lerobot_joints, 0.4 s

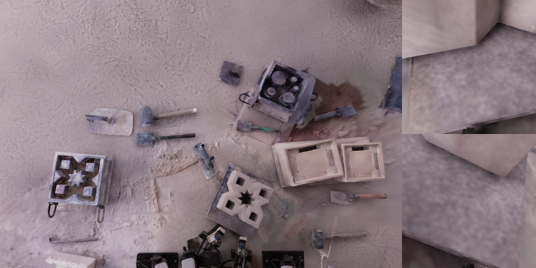R joints 97 116 48 -54 41 108, 87 -118 21, 71 -30 -64, -12 -94 32, 0. L joints -78 106 15 52 -33 -23, 157 20 27, 67 -52 -52, -62 -79 -1, 0. Camera 463 191 1377, 12 -6 -99, 1 -100 6
{"right_j1.pos": 97.3, "right_j2.pos": 115.7, "right_j3.pos": 48.1, "right_j4.pos": -53.6, "right_j5.pos": 41.3, "right_j6.pos": 108.4, "right_grip.pos": 0, "left_j1.pos": -77.7, "left_j2.pos": 105.8, "left_j3.pos": 15.1, "left_j4.pos": 51.8, "left_j5.pos": -33.2, "left_j6.pos": -23.3, "left_grip.pos": 0}

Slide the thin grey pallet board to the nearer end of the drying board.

{"right_j1.pos": 93.6, "right_j2.pos": 113.5, "right_j3.pos": 42.7, "right_j4.pos": -52.6, "right_j5.pos": 48.0, "right_j6.pos": 106.3, "right_grip.pos": 0, "left_j1.pos": -74.4, "left_j2.pos": 104.7, "left_j3.pos": 18.9, "left_j4.pos": 51.0, "left_j5.pos": -33.0, "left_j6.pos": -21.5, "left_grip.pos": 0}
